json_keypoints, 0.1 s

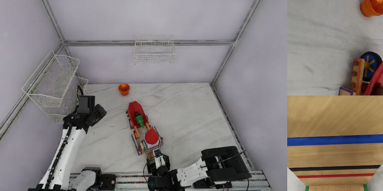R 118 -9 28, 81 31 -49, 35 -94 -2, 83. L 297 288 231, 64 -4 -77, 50 -73 46, 28. Camera -127 62 878, 65 -1 -76, -2 -100 0
{"right": {"points": [20.8, -46.1, 87.6, 100.5, 39.5, 29.4, 136.3, -57.3, 27.5]}, "left": {"points": [220.5, 292.9, 322.8, 309.2, 270.9, 241.5, 285.2, 305.9, 219.8]}}

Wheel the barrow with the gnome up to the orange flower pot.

{"right": {"points": [23.0, -45.5, 79.6, 101.2, 40.3, 19.6, 138.5, -56.4, 19.4]}, "left": {"points": [220.5, 292.9, 322.8, 309.4, 270.8, 241.7, 285.3, 306.0, 219.8]}}
